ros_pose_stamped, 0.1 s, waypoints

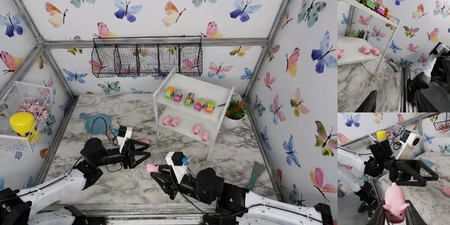R 117 -21 294, 43 89 -11, 84 -45 -30, 26. L 215 20 257, 17 -99 0, -88 -15 46, 52. Camera -122 -61 893, 63 -1 -77, -1 -100 0
right_pose: {position: {x: 0.1167, y: -0.0214, z: 0.2944}, orientation: {x: -0.683, y: -0.294, z: -0.506, w: 0.437}}
right_gripper: {position: 0.0256}
left_pose: {position: {x: 0.2153, y: 0.0203, z: 0.2566}, orientation: {x: 0.631, y: -0.316, z: 0.417, w: 0.572}}
left_gripper: {position: 0.0521}

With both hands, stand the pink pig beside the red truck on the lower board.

right_pose: {position: {x: 0.1078, y: -0.0300, z: 0.2936}, orientation: {x: -0.621, y: -0.400, z: -0.568, w: 0.363}}
right_gripper: {position: 0.0223}
left_pose: {position: {x: 0.1943, y: 0.0087, z: 0.2611}, orientation: {x: 0.565, y: -0.423, z: 0.485, w: 0.516}}
left_gripper: {position: 0.0517}
